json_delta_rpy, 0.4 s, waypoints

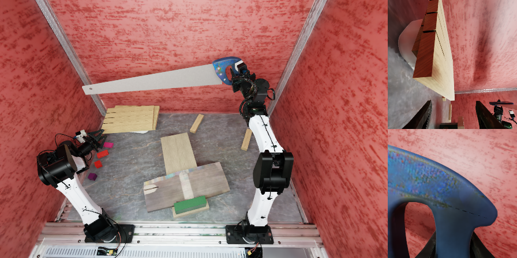R 574 -244 466, 90 35 27, 23 -89 39, 28. L 465 451 122, 87 -50 -2, -3 -10 99, 51. Camera -124 -61 885, 64 0 -77, 1 -100 0

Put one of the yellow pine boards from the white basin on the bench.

{"right": {"rotation": {"roll": 0.0, "pitch": -0.1, "yaw": 0.0}, "grip": 0.00}, "left": {"position": {"x": -3.1, "y": -3.2, "z": -22.4}, "rotation": {"roll": -3.2, "pitch": 4.8, "yaw": -1.4}, "grip": 0.58}}
